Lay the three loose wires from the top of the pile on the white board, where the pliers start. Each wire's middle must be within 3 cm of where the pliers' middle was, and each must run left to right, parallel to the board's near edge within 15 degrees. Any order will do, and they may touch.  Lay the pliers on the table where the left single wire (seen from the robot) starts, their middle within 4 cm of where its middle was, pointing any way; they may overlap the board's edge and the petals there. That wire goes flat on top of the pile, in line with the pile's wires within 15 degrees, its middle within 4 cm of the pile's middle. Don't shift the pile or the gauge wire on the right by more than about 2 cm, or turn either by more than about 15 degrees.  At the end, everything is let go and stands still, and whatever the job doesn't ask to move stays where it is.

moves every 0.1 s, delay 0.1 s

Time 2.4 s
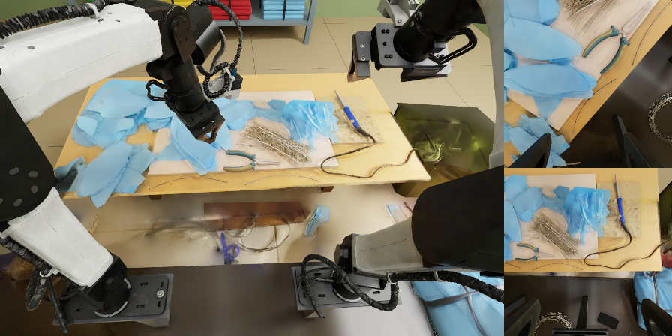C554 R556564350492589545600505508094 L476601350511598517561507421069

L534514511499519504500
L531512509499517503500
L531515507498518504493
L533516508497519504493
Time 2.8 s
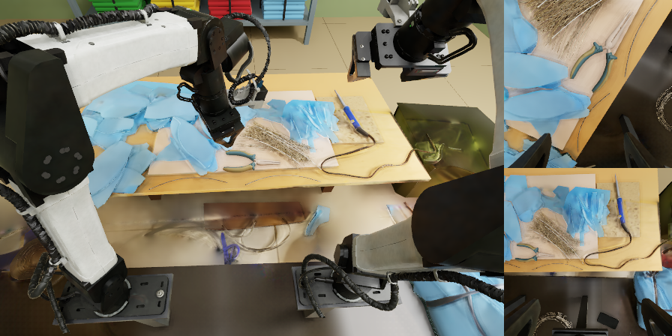C554 R556564350492589545600505508094 L485607352510599513547506412066

L530513508497518504500
L531517505496519505500
L531519503495520506500
L527516502495518505500
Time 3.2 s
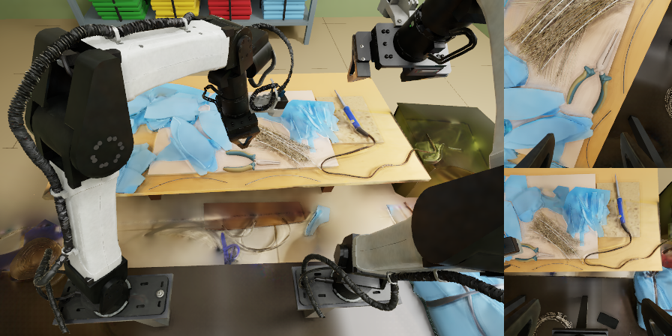C554 R556564350492589545600505508094 L497612357510599511531507405062

L524521498494519506494
L518523495493518507494
L518523495493518507500
L511524492493516507500
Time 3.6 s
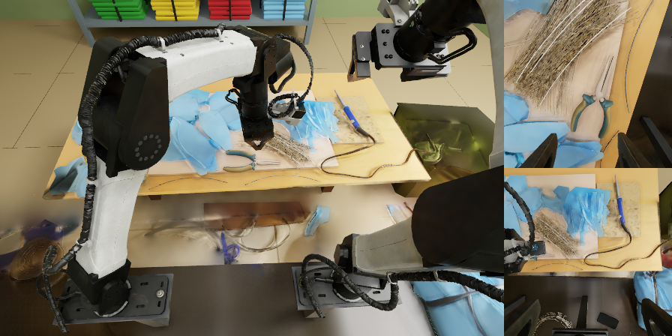C554 R556564350492589545600505508094 L505619360509599507515506401057

L503522490493513507500
L498518490494511506500
L497515491494509505500
L497514492495508505500
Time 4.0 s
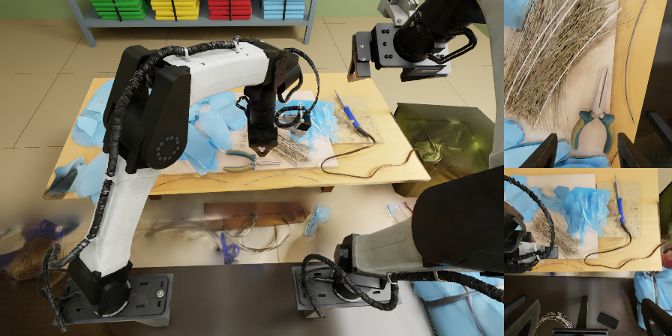C554 R556564350492589545600505508094 L507625359506600504505503400057

L498514492495507504500
L498514492495506504500
L499515493496506504500
L499516493496506504500
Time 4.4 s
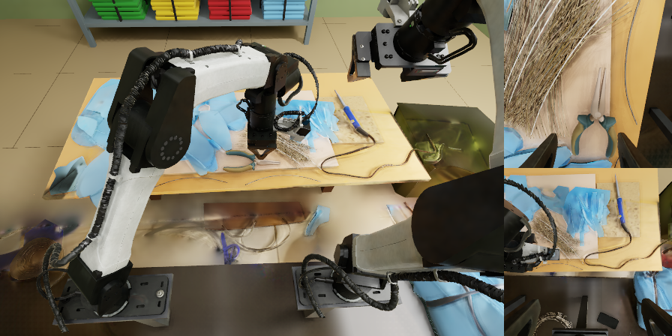C554 R556564350492589545600505508094 L507627359505600502500502400057

L499514493496505504500
L499511493497504503500
L499509493497503503500
L499508493497503503500
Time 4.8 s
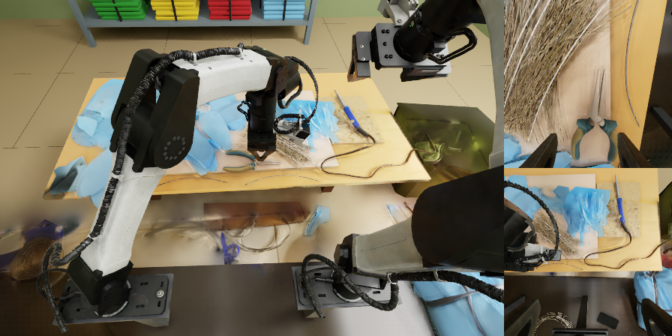C554 R556564350492589545600505508094 L507629359505600501498501400057

L498508492497503503500
L498508492497503503500
L498508493497502503500
L497507494497501503500
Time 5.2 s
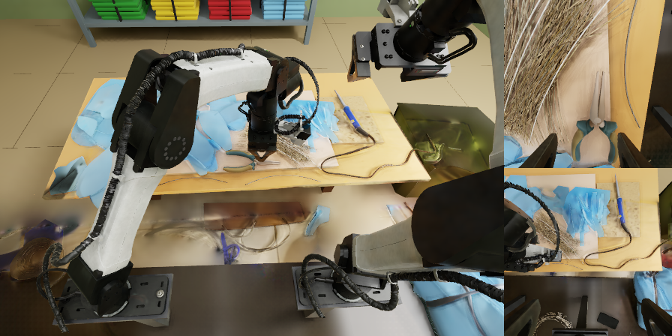C554 R556564350492589545600505508094 L507629359504600501496501400057

L496505495497500503500
L496501496
L497498497
L497498497
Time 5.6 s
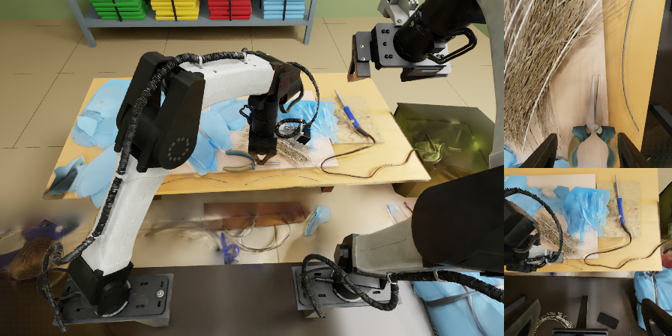C554 R556564350492589545600505508094 L507631358503600499496499400057

L498498498
L499498500
L500498500
L501498501
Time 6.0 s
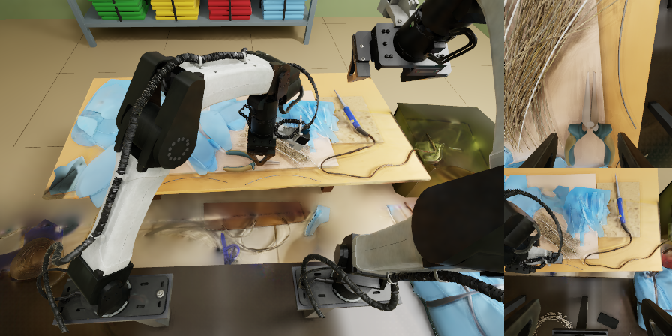C554 R556564350492589545600505508094 L506631357501600497496498400057

L502498502
L502498502
L502498502
L501499502
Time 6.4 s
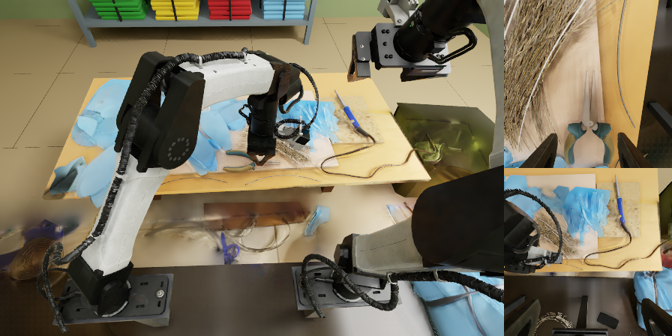C554 R556564350492589545600505508094 L506631357501600498496498400057

hold
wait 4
L500506499500500499479
L500512497500499499479
L499513497501499500489
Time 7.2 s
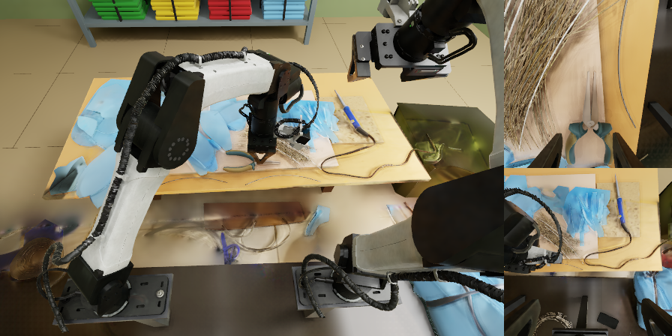C554 R556564350492589545600505508094 L506631357501600498496498400037

L500516498
L502514501
L503514502502499498500
L503514501
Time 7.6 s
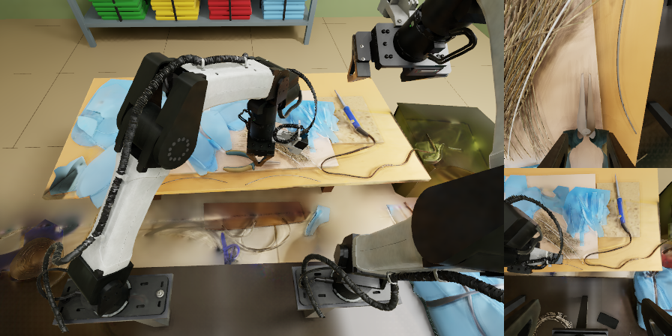C554 R556564350492589545600505508094 L506635356501600497496497400036

L502514501
L502515501
L501517500
L501516500
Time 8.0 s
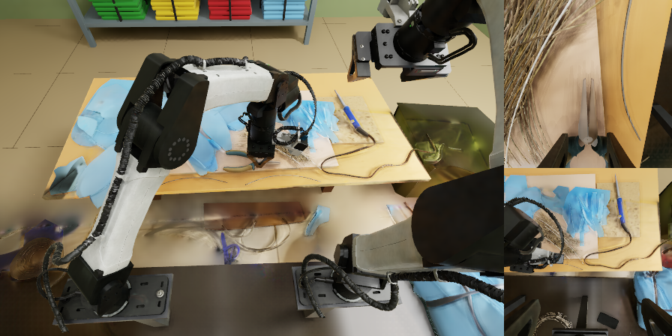C554 R556564350492589545600505508094 L506637356501600498496498400036

L501513500
L501510500
L501508500
L500508500
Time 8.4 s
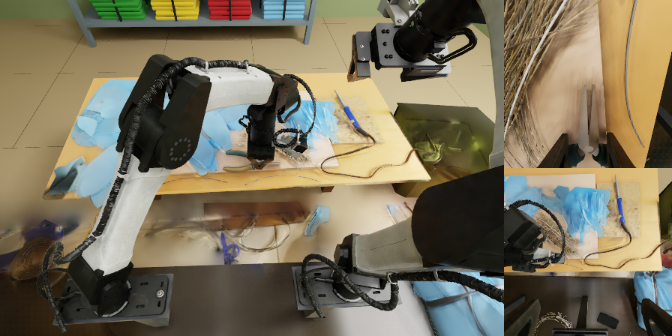C554 R556564350492589545600505508094 L506638357501600498496498400036

L500508499
L500506500
L500504500
L500504499
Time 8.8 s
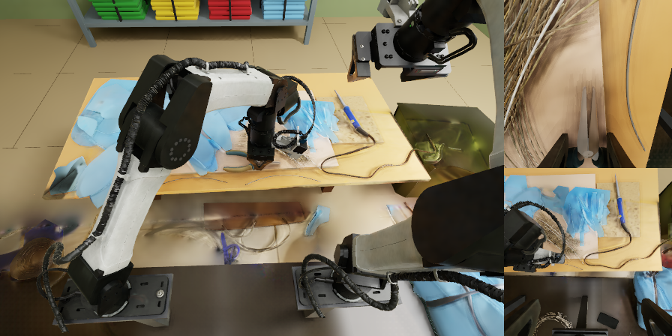C554 R556564350492589545600505508094 L506639356501600498497498400036

L499504499
L499504499
L499504499
L500504499
L499504499
L499504499
L499504499
L499504499
L499504499500500500463
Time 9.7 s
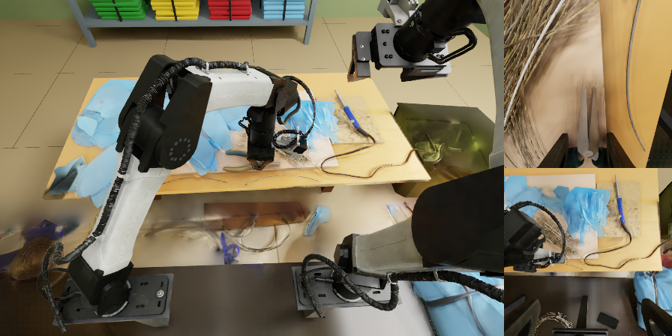C554 R556564350492589545600505508094 L506639356502600498497498400036

L499504499500500500463
L499504498499500500482
L499504497499500500482
L499504497499500500482
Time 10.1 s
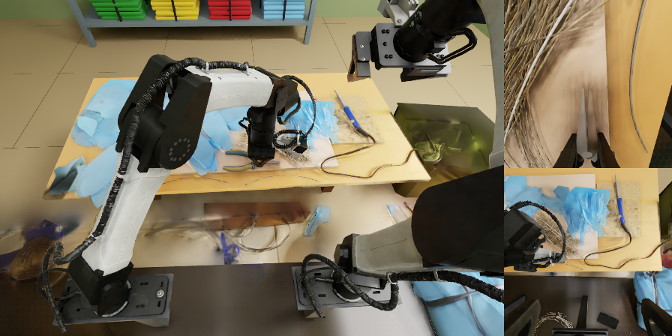C554 R556564350492589545600505508094 L506639357502600499497500400019

L498489497
L498474497
L499472498
L496458498
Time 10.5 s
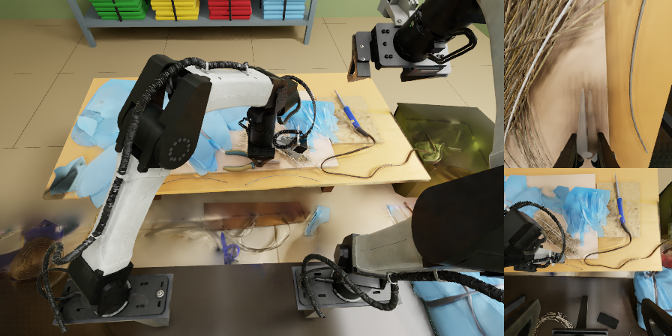C554 R556564350492589545600505508094 L506638357501600499497499400019

L493446499499498500490
L489436499
L489443498
L475451496500497499490
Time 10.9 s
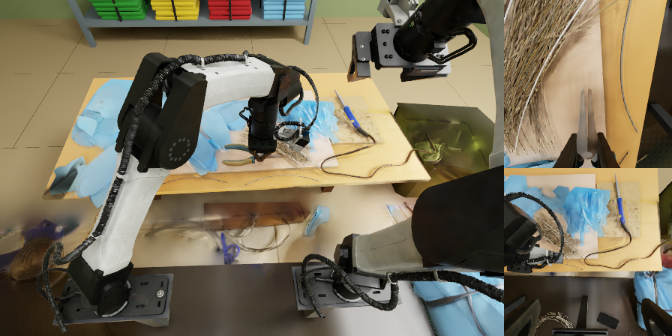C554 R556564350492589545600505508094 L506631357500600498497498400019

L461456496501496499490
L450456497501496498490
L459459499502497497490
L462465501503499497490
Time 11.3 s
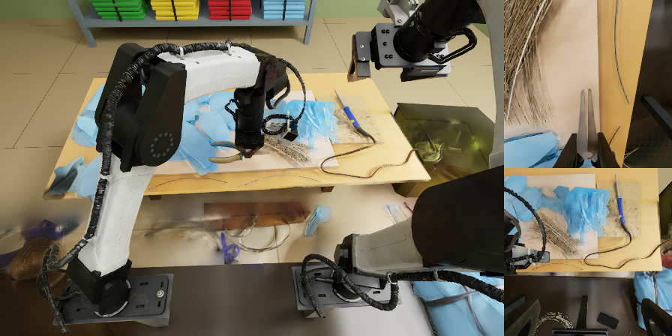C554 R556564350492589545600505508094 L494626356499600496504496400019

L462471499503500497490
L456474498503501497490
L465473503505501496490
L466471506506501495490
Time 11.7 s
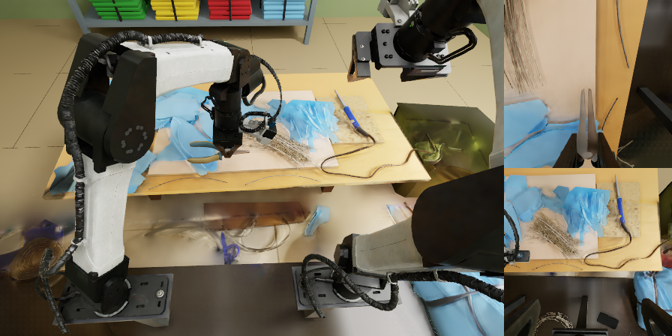C554 R556564350492589545600505508094 L481625354498600493507493401019

L466472506507501495490
L459474504506501496490
L466474505506501496490
R493510504498496499490 L466474505506501496490
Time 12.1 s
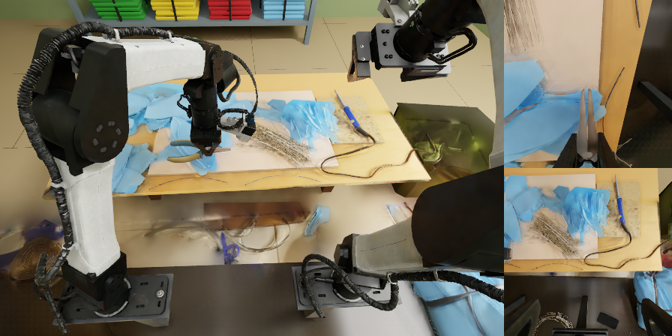C554 R556564350492589545600505508094 L470624355499600493510493401019

R485521508496491497490 L465475504506502497490
R478531512494487496494 L459476502506501497490
R482526513495489496500 L465476503506501497490
R485526515496489496488 L465476503506501497490
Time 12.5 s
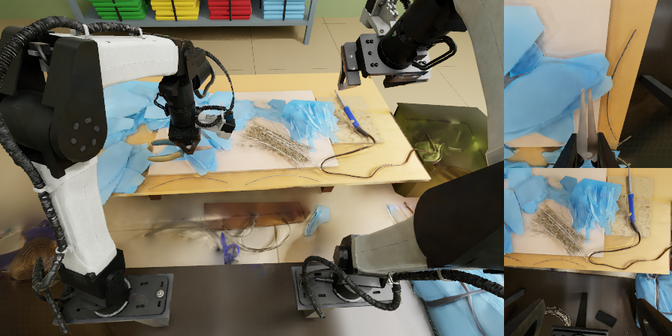C554 R550571351488592538598505518085 L458623355500600493513493401019

R484526516497489495488 L464476503506502498490
R480531516496486494494 L458477502506502498490
R484526514496488495500 L464477502506502498490
R484526514496488495489 L464477502506502498490
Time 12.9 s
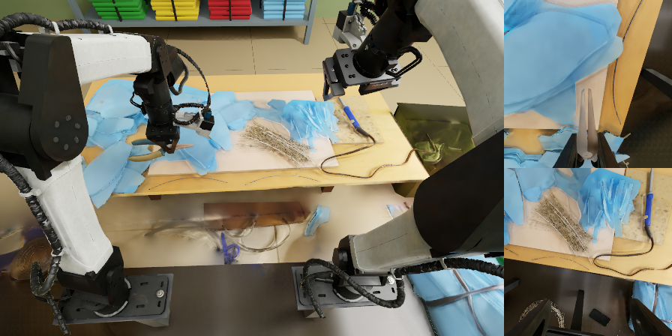C554 R544580355487594532596503529074 L446622355501600494516494401019

R483527514496488495489 L464477501506502499490
R479532515495486495493 L459478501505502499490
R483528512496488495500 L464478501505502499490
R484528512496488495489 L464478500505502499490
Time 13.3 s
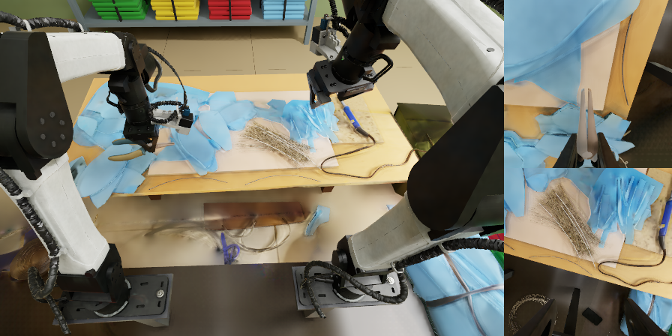C554 R538588360487596525592502540063 L434622355502600494518494402019

R483528512496487495489 L463477500505503499490
R479533514495485495494 L457477500505502499490
R483529510495488495500 L464477500505502500490
R483530510495488495488 L465476501505502500490
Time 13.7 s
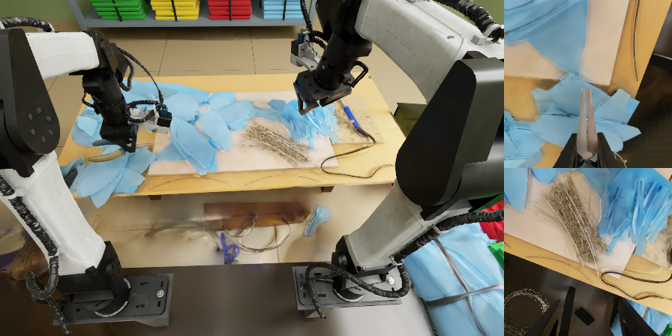C554 R532596364488597519586501551052 L422622354503600494521494402019

R482529510495487495488 L463476503505503500490
R479534512494485494494 L456476504505502500490
R483528509495487495500 L462478502504501500490
R483526511495487495489 L464482499
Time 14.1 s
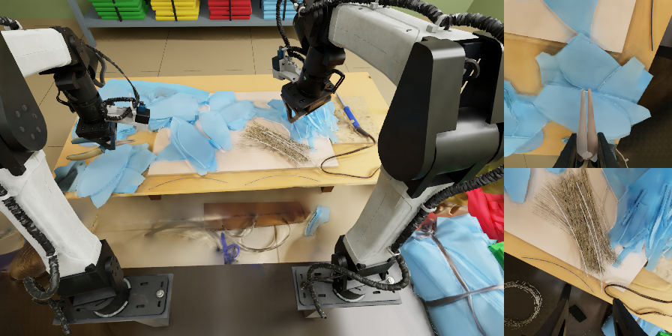C554 R526606367490599511580502561041 L410619355502600499523498403019

R482523513496487496489 L464485498500502499490
R478527515495485495494 L458485498
R482522512496487496500 L464485496
R483523510496487496491 L465484495500502499490
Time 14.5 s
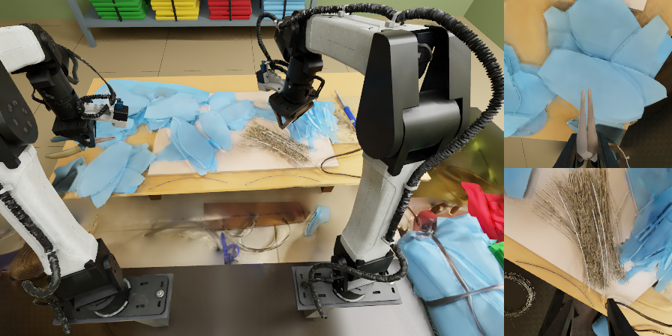C554 R520615370493600504572503570031 L397619356502600500525499403019

R484524510496486496491 L466484494499502499490
R482528512496485495495 L461484496
R484526509496487496500 L466485494500501499490
R490523504496489496500 L471485493
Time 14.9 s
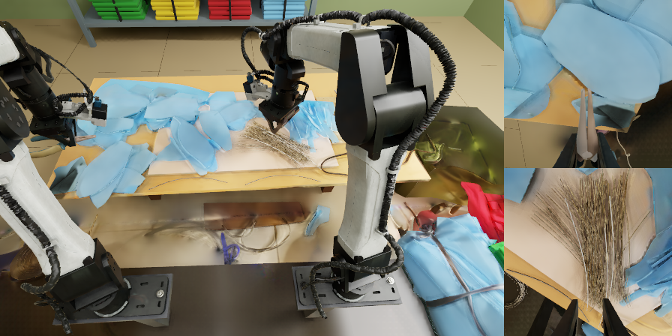C554 R515623374495600499563504577023 L386619357502600500527500404019

R495518502497492497500 L477485493499502498490
R498516502498493497500 L479484495
R498515501498493498500 L481485494
R498514499498494498500 L485485492499501498490
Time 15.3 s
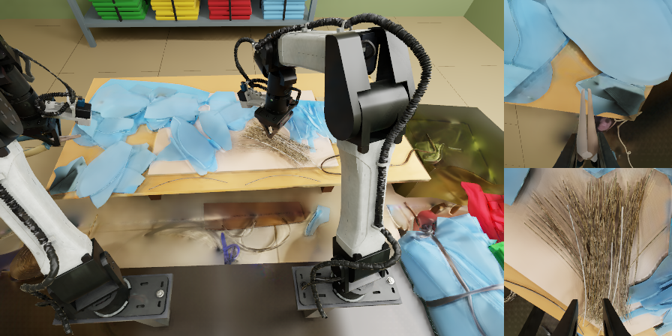C554 R514627375497600498559504581023 L378619356502600500527500404019

R498514498497495498500 L489485493
R499514496496495497500 L490485494
R499516494495496497500 L491485494
R499515494496496497500 L490485494
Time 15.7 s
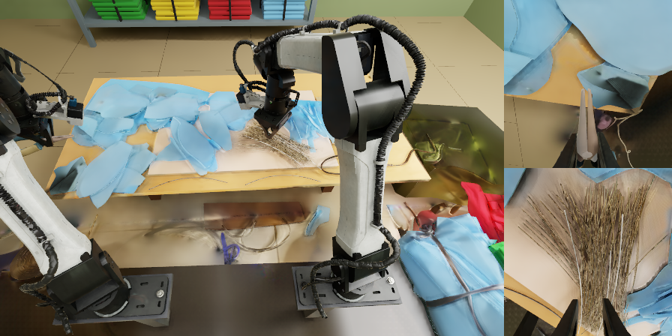C554 R514630376497600498557504582023 L375619356502600500528499404019

R499513494496496497500 L490485493
R499512494496496497500 L492485494
R500511493496496497500 L496486493
R500510493496497498500 L499486494
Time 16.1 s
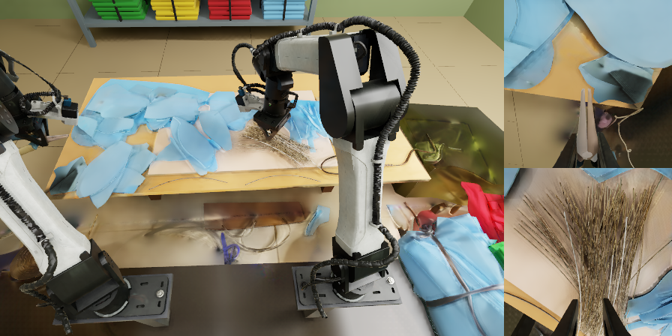C554 R514631376498600497555504583023 L372619356502600500528499404019

R500508493497497498500 L500486494
R500508493496498498500 L499486494
R500508492496498498500 L499486494
R501508492496498498500 L500488495
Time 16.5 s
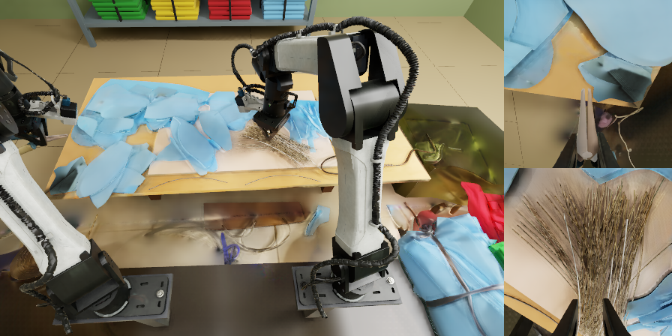C554 R514632376498600497555503584023 L372617356502600500527499404019

R501505493497499498500 L502492495
R502503494497499498500 L503495497
R502502494 L503496499
R503502495 L501496501
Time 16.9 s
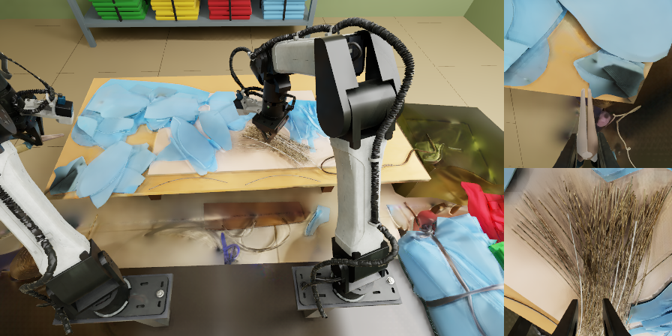C554 R513633376499600496553504584023 L372616354503600498526497404019

R502501495 L500497502
R502500496 L500497502
R501500497 L500498502
L500498501
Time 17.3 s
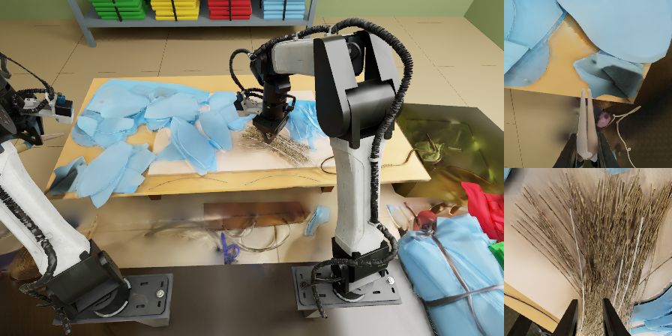C554 R514633375500600495553505584023 L372616354504600498526497403019

L499498501
L499498501
L499498501
L499498501
L499498501
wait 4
R499504499500499500500
R498509497500498500500
R498513498
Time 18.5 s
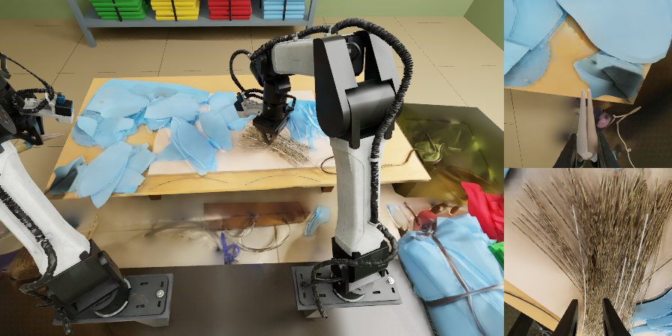C554 R514634373500600493553506585023 L372616354504600498526497404019

R497514502
R496513508504499502500
R496513510505499502500
R497514509504499502500
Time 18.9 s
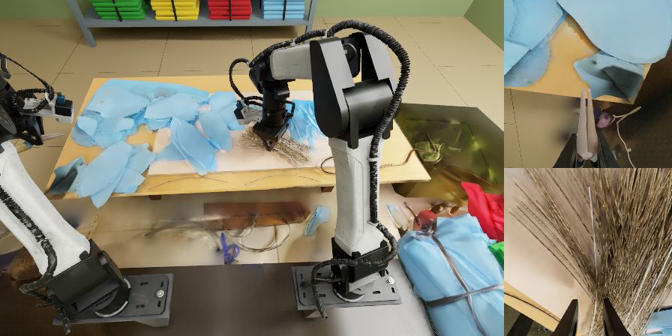C554 R514637371501600490552508585023 L372616354504600498526497404019

R497515509504499502500
R497514509504499502478
R497514508504499502478
R495514505502499503492
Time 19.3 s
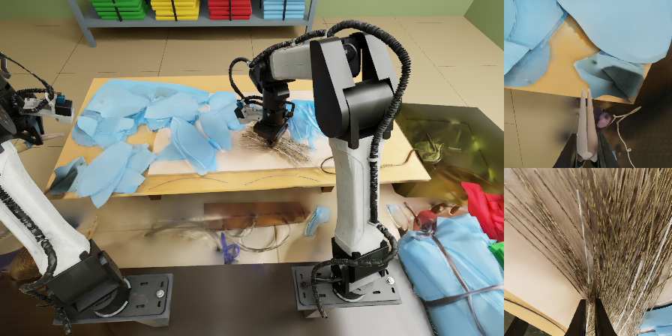C554 R515637373503600494552504585001 L372616354504600498526497404019

R496513502500499503500
R496496502500499503500
R496478502500499503500
R491464499501492503500
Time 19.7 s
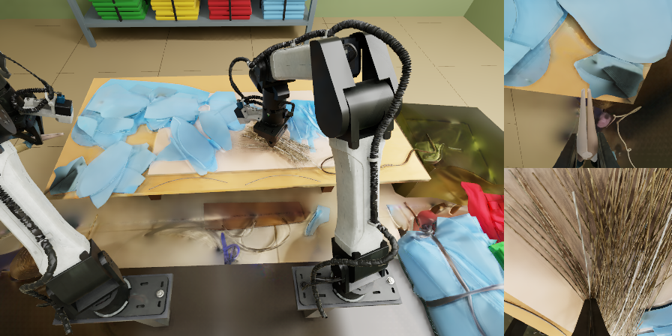C554 R515637373503600493552504585001 L372615355504600499526498404019

R487450495501484504500
R477455486502478504500
R470462476503476505500
R472469477503480505500
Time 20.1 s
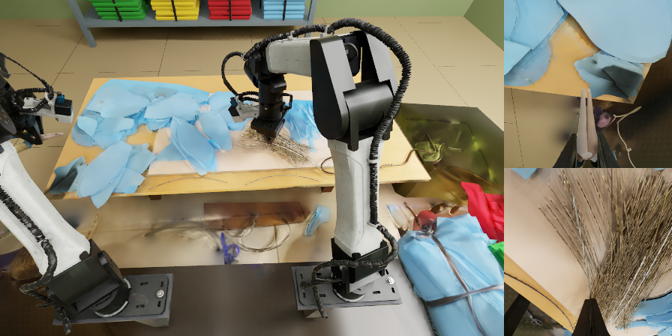C554 R510630369505600492536506593001 L372615355504600499526498404019

R472479475503481505500
R474488474502481504500
R478491479502484504500
R481497489504484506500
